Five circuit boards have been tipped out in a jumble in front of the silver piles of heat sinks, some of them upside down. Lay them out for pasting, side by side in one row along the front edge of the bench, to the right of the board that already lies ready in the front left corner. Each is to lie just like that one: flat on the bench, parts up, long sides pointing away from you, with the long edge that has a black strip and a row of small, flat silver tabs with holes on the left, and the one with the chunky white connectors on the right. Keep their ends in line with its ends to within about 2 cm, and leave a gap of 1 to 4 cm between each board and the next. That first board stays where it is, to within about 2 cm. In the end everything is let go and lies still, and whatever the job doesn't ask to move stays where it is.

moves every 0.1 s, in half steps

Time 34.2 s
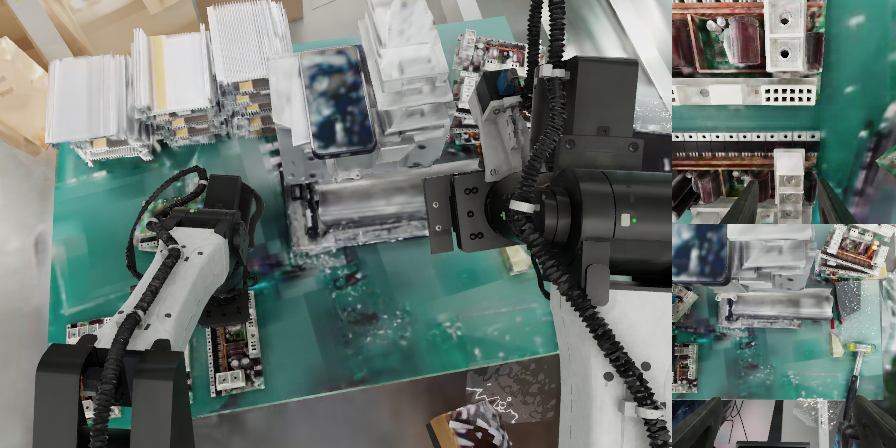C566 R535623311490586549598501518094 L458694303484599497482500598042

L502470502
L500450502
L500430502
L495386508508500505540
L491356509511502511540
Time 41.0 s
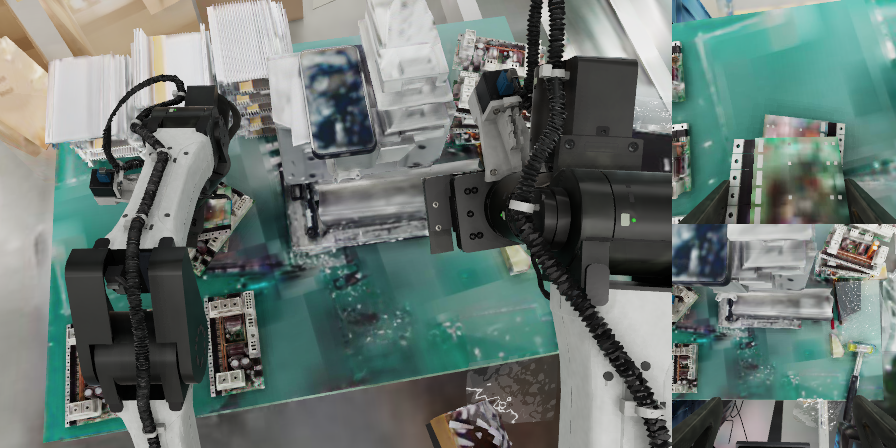C566 R534623311489586549598502519094 L433685332447585495494502600077

R460500520529474515500 L498446502
R447492527538466520500 L496420502
R438482534544462520500 L503396492501504492490
R436476540544462520500 L507388475499506486490
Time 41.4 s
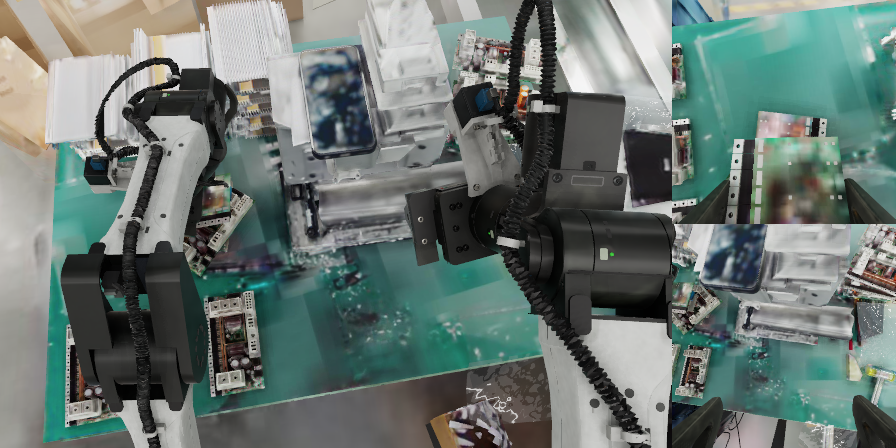C566 R528626313476579556595507532094 L435679334450587497494500600077

R444476537538468518500 L506400464497508486490
R440476534540466518500 L517394453502512476490
R431478531544462520500 L527382450509516467490
R423478529548458521500 L542384446514520457490
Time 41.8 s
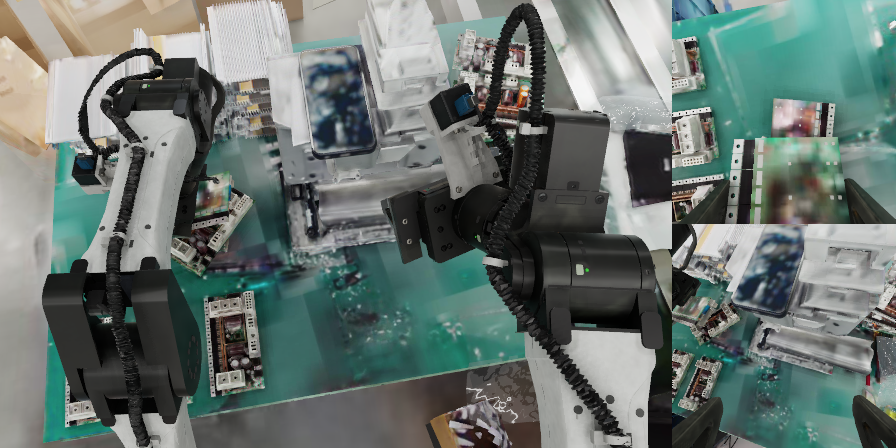C566 R521628317462568562589509545094 L438671330461592498498501600077

R419472528550456523500 L552402437513522451490
R419468522552454523500 L563432432507524448490
R420466516554454523500 L571452437507524446490
R425466505554454523500 L576460443507524444490
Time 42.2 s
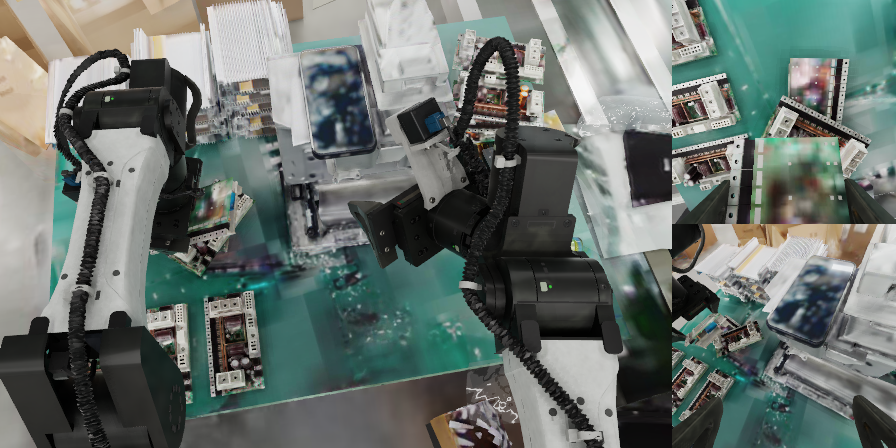C566 R511630319444553564578509562094 L446666322485599502505498600077

R428464499556454524500 L577458449512524443490
R431464489556452524500 L578452459518524443490
R434466479556452522500 L578450463522522442490
R437470470556450522500 L579448474524522442490
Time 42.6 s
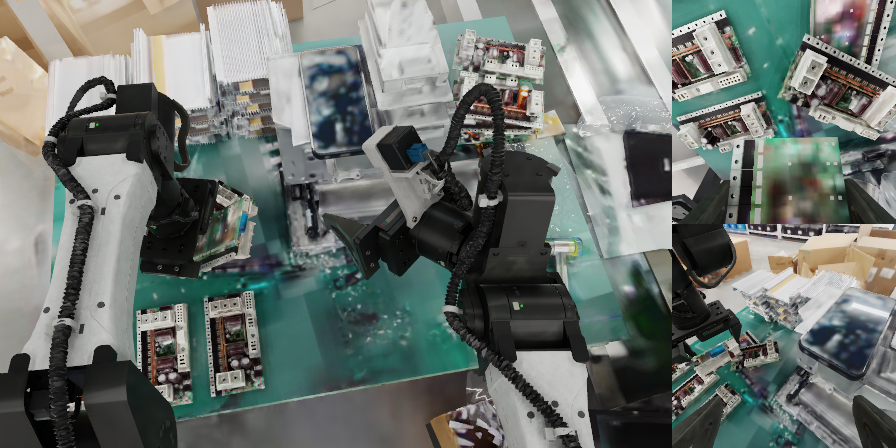C566 R503632319428534560565504576094 L455666314511599502512497599077

R442472460556450520500 L578446480526520440490
R446476453556450520500 L578444486526520440490
R451478445557450518500 L578442486526520438490
R456478437557448516500 L576440487528518438490
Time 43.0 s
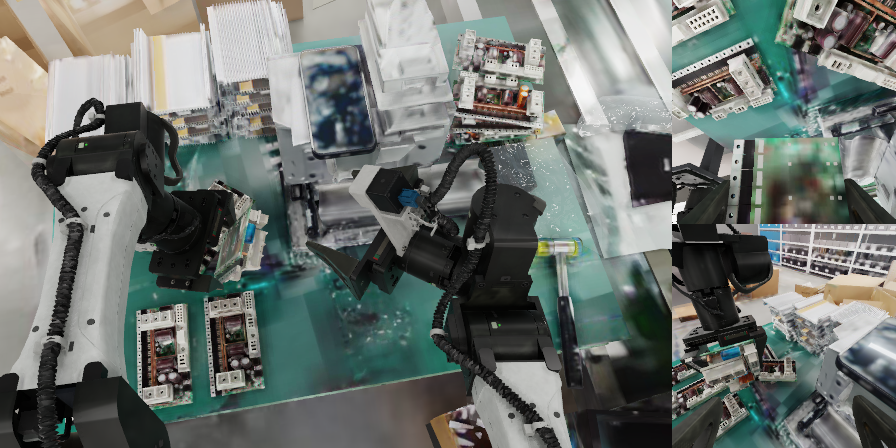C566 R497635313414517549549494587094 L465666311537593504516490598077

R460478432557448516500 L574436487530518439490
R469474445545460510500 L557438494529514453490
R475480447539462508500 L553436497529514455490
R479484452533464507500 L549436497529512455490
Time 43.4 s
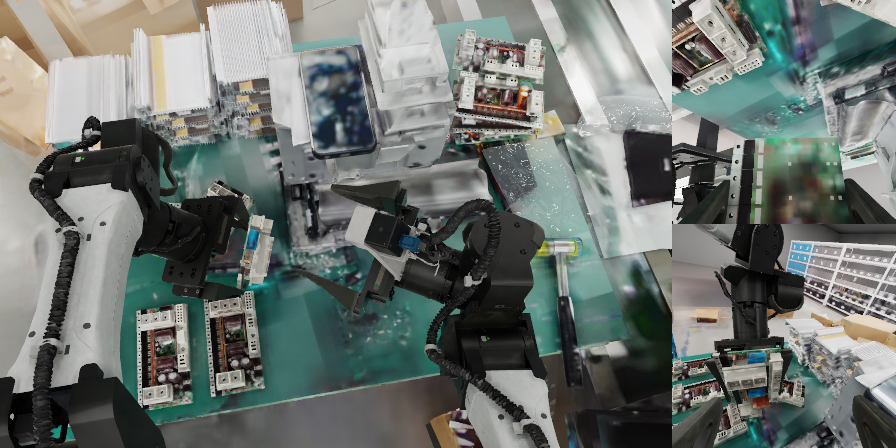C566 R493633307406503535533476591094 L471664310555583505518482597077

R479498452527466507500 L545438494526510456490
R482504456522468504500 L543438494526510456490
R484498458520472502500 L541436496528510461490
R488496463518476502500 L537438496526508462490
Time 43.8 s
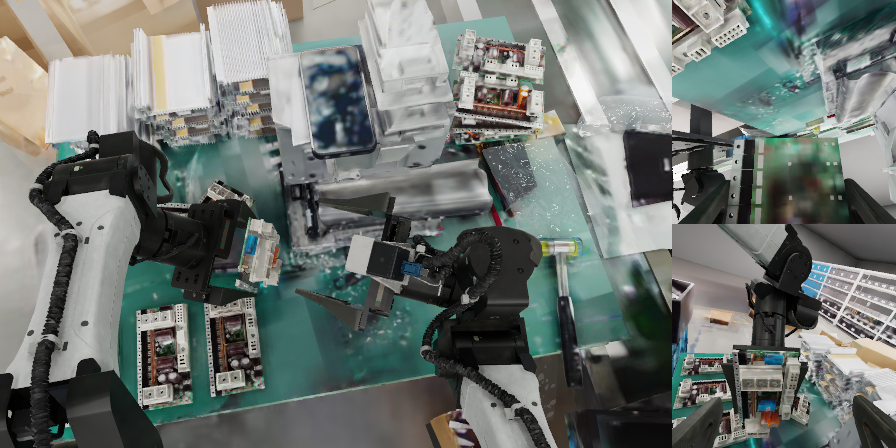C566 R491633302403498523522465591094 L476663309567574506517476596077

R489502465514478501500 L535440495526508464490
R490508475506484501500 L533442495524506464490
R492506481502488500500 L533442495524506462490
R493506485498492500500 L528444497521504466490
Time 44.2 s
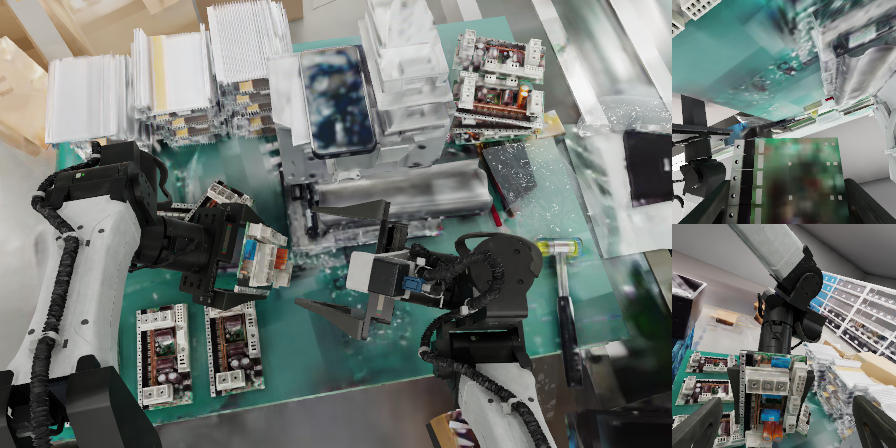C566 R491632300402497517517459590094 L479662308576565506517471594077

R495508489496494502500 L522446500521504472490
R495508491494494501500 L518450500518502480490
R495510491494494501500 L514454499516502483490
R497508494494496499500 L512456499514500485490
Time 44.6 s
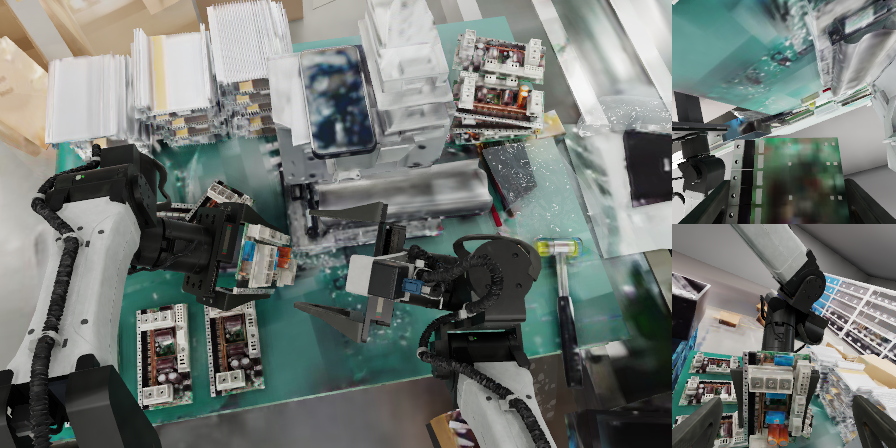C566 R490633299401496515515459590094 L480661308578562507517468593077

R498504496 L512458499514500485490
L510460499511500487490
L508464497509500491490
L506472497507500493490
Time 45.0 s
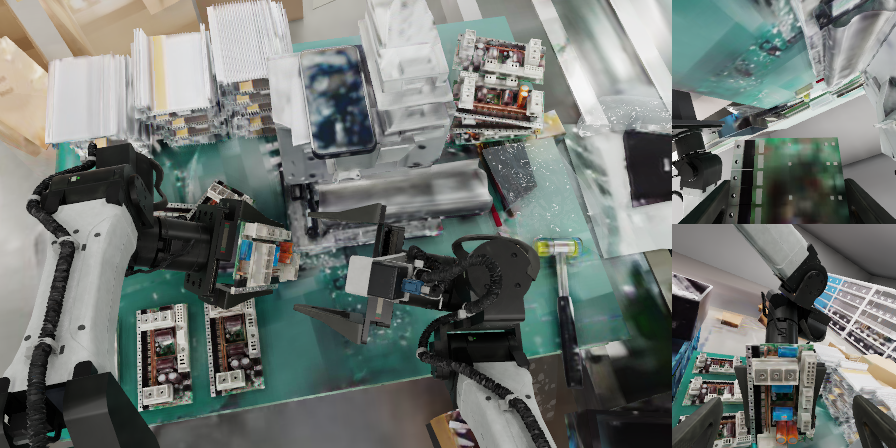C566 R490633298401497515515461591094 L481657308581557510515462591077

L505482494
L502492496
hold
hold
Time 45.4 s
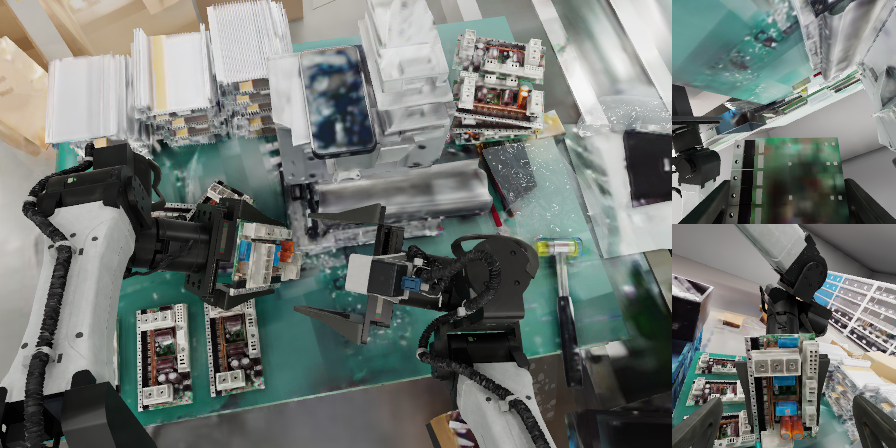C566 R490634298401497515515463592094 L481655308582555511514461591077

hold
hold
hold
hold
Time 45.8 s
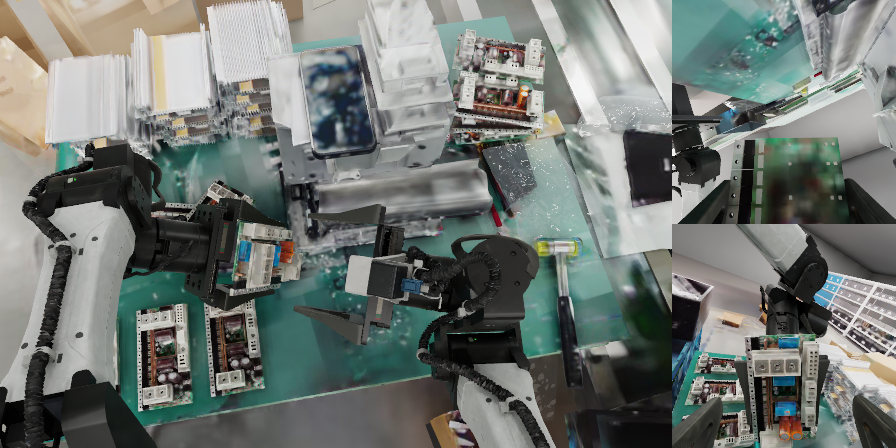C566 R490634298401497515515462591094 L481655308583555511514461591077

R482490500498494496500
R464482498499488490500
R466480499499490492500
R469494505499498494500
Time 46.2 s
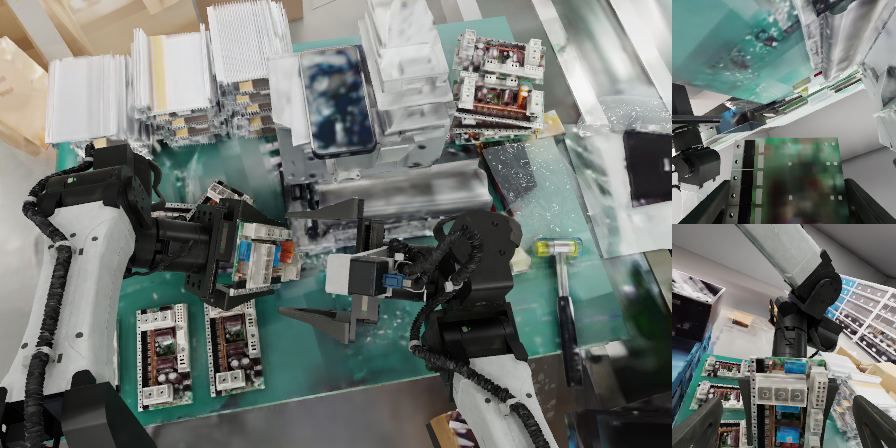C566 R485630296400500507506459591094 L481655308583555511514461591077

R473516513492504495500
R474516518494506497500
R476512524496508498500
R479508528498510500500
